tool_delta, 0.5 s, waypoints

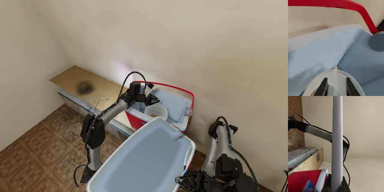R 110 512 49, -98 -2 21, 2 -100 2, 15. L 75 606 508, 94 33 13, 24 -34 -91, 29. Camera 871, -2 74 67, 100 2 0

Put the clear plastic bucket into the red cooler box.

R500500500500500500485 L546519448497502506501
